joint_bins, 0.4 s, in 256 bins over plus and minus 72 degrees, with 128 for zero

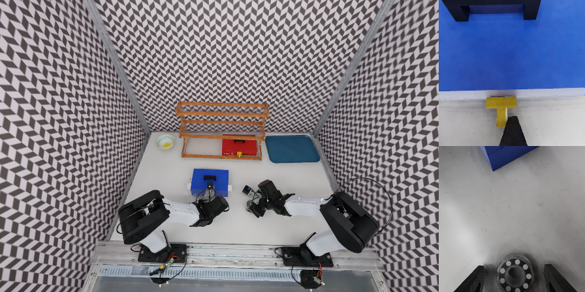R joints 37 85 27 1 -12 -18, 225 -93 14, 29 48 -83, 85 -53 -1, 64. L joints -59 89 28 1 -37 -45, 239 110 29, 72 -3 -70, -5 -100 -1, 0. Camera -139 46 908, 64 3 -77, 3 -100 -1

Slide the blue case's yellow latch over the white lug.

128 128 128 128 128 128 176 128 128 128 128 128 128 0
